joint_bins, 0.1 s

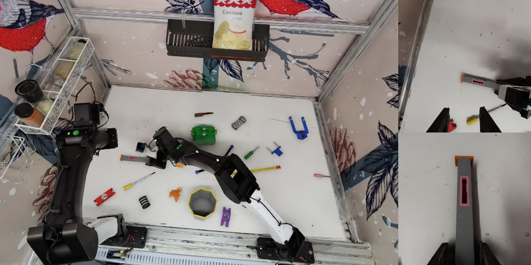R joints 56 150 120 -18 -23 -26, 315 256 15, 2 72 -69, 100 -2 1, 32. L joints 11 70 69 -59 0 0, 290 363 224, 48 12 -87, 21 -98 -2, 31. Camera -92 14 935, 53 3 -85, 8 -100 1

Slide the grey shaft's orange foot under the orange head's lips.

127 124 125 127 127 127 95 128 128 128 128 128 128 89
